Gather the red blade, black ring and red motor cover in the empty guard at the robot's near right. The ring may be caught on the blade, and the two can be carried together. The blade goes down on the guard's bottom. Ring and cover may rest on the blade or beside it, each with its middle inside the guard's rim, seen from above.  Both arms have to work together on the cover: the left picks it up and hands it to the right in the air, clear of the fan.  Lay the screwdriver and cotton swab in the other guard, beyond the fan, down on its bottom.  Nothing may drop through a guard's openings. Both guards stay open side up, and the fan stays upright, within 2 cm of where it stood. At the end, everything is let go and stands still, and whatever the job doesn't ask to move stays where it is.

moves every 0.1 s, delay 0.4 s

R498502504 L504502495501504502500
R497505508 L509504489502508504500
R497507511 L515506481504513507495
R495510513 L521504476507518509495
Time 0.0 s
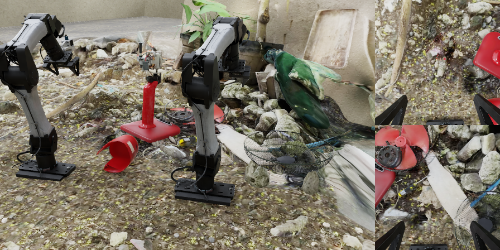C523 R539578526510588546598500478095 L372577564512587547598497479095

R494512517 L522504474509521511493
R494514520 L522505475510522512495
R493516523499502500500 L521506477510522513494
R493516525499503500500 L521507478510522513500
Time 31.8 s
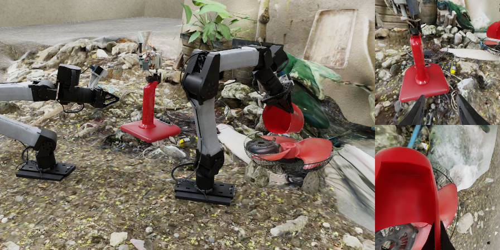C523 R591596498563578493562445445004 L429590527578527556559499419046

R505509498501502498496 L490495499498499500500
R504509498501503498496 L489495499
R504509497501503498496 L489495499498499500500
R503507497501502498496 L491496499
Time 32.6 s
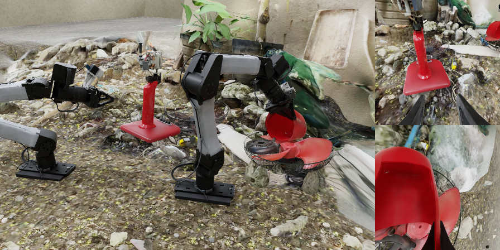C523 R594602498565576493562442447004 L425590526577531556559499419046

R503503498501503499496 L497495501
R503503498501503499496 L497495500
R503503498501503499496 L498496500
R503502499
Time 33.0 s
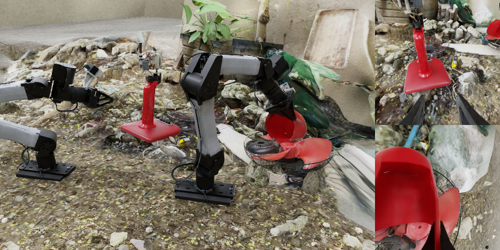C523 R594602498565575493562442447004 L424591525577532555559499419046

R502502500
hold
hold
hold
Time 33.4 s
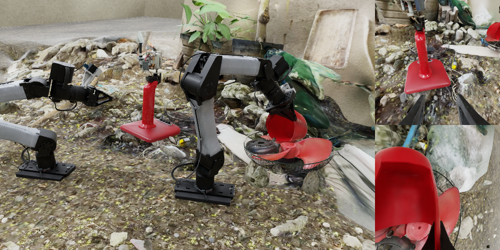C523 R595602497566575493560442445004 L423589526577531556559498419046

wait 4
R500501501500500500532
R500501501500500500532
R498501501499499501521
R494499498
R494498497
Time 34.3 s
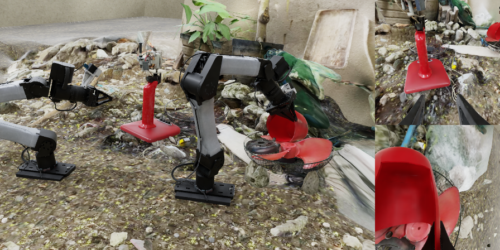C523 R595602497566574492559442444009 L423589526577531556559498420046

R494498497
R486489498
R479480500
R466466505501499501500
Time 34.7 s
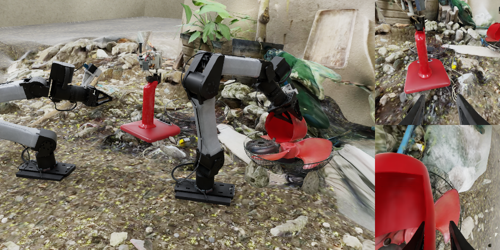C523 R597603498567574492558441443035 L423589526577531556559498420046

R456455510503500501500
R453467515505503504505
R453486514505506508505
R455503513505508511500
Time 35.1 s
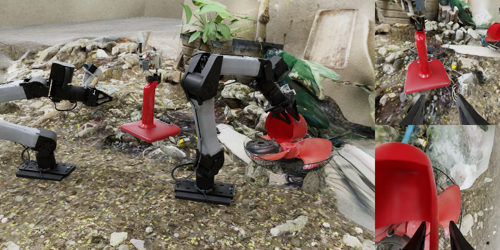C523 R593602497565575491560442445035 L423589526577531556559498420046

R468508507502507510500
R471508510503507509505
R469507515505507510505
R462507523507506511500
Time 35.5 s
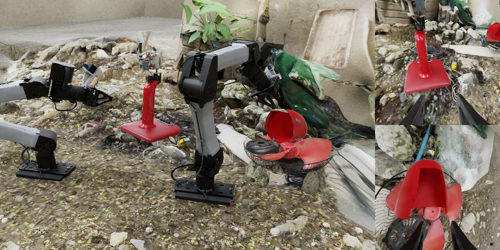C523 R579591505564577497562447442039 L423589526577531556559498420046

R470506518506505509500
R470507517506506510500
R467508518507507511500
R461508524508506512500
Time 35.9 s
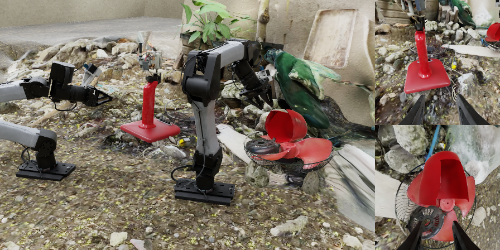C523 R570594509557582497564454438044 L423589526577531556559498420046

R469507518506505510500
R469508517505506510508
R467509519506507511508
R460510524506507513500
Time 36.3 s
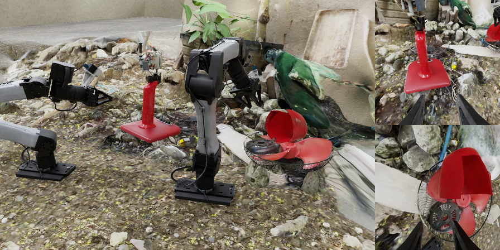C523 R560596516550587501565463433044 L423589526577531556559498420046

R469508517505506510500
R469510516504507511500
R467513517504507511500
R461517521504507513500
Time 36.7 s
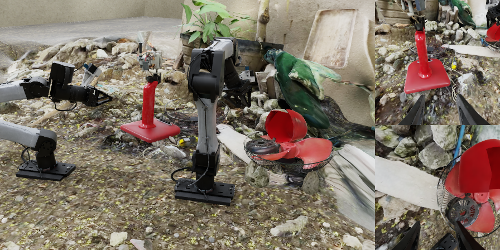C523 R551599522543590504565473429051 L423589526577531556559498420046

R469513517503506510500
R470514517503508511500
R468517518503509511500
R462521522503509513500
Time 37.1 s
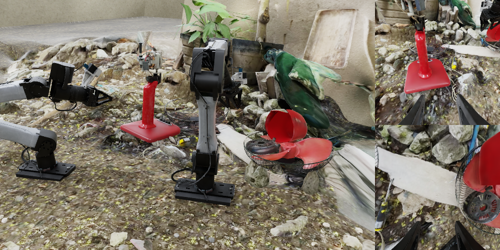C523 R541602528535593507563482425051 L423589526577531556559498420046

R470517517503507510500
R470520515502507511505
R469524515501508511505
R463531516499509513500
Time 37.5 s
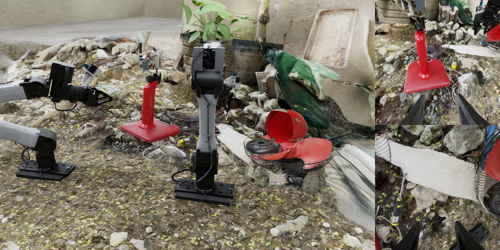C523 R532607533527596508559490420051 L423589526577531556559498420046

R470526512499507510500
R471526511499508511500
R470526512499509511500
R468529513498509512500
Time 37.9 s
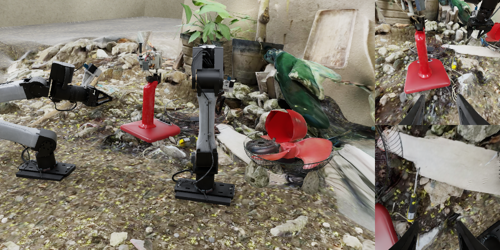C523 R524612538519598510555498416056 L423589526577531556559498420046

R471528510498507510500
R475524507498506509500
R478519506498505508500
R480518505498505507500
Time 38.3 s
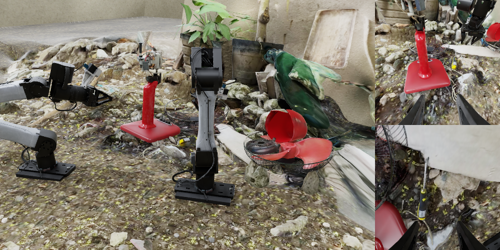C523 R516618543510599510548504412056 L423589526577531556559498420046

R482517504497504507500
R484515501497503506500
R486514501497502505500
R486513499497501504500
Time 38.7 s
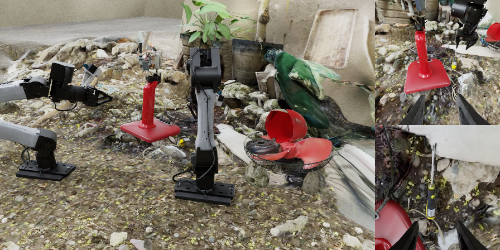C523 R510624546504599510542507410056 L423589526577531556559498420046

R486514499496501504500
R487514498496501504500
R489513498496501504500
R491510497496500503500
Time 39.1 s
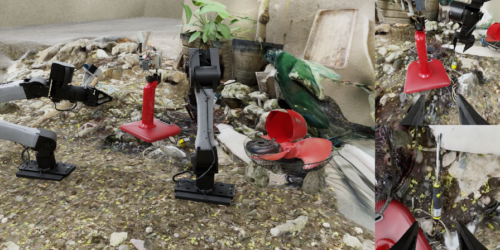C523 R507627548500599511538510408056 L423589526577531556559498420046

R493509496496500502500
R493508495496499502500
R494508495496499502500
R494508494496499502500
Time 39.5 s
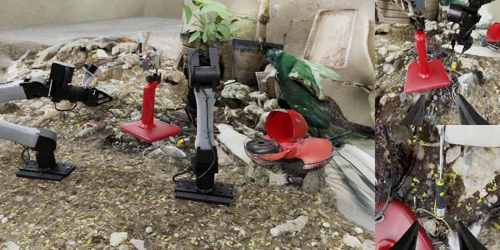C523 R505629549498599511536511408056 L423589526577531556559498420046

R495507494496499501500
R497504496497499501500
R499501498
hold
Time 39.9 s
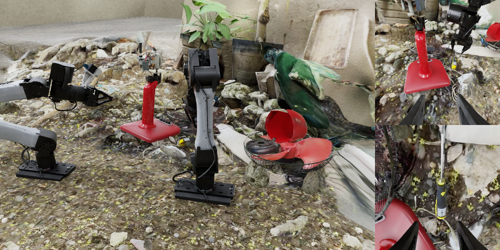C523 R504629549497599510536511407056 L423589526577531556559498420046

hold
hold
hold
hold
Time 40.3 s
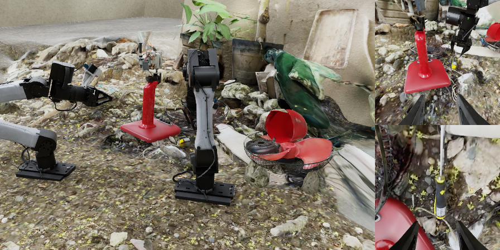C523 R503631548496600508537509407056 L423589526577531556559498420046

hold
hold
R500499502
R500508501
